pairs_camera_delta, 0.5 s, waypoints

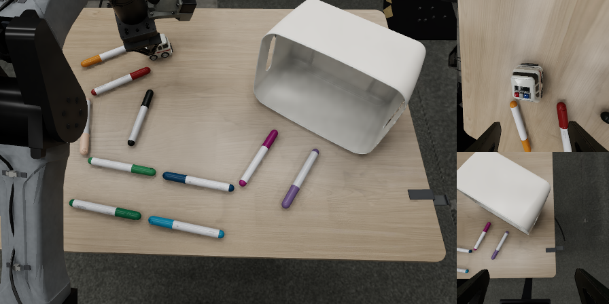R 277 -93 321, 3 -3 100, 100 4 -2, 92. L -171 -239 663, 2 17 99, 27 95 -17, 70. Camera 567, -2 -44 -90

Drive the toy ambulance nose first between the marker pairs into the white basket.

R: position x=+0 y=+0 z=+0 | L: position x=+4 y=-9 z=+4 rotation rx=+1.2 ry=+1.7 rz=+0.1 grip=+1
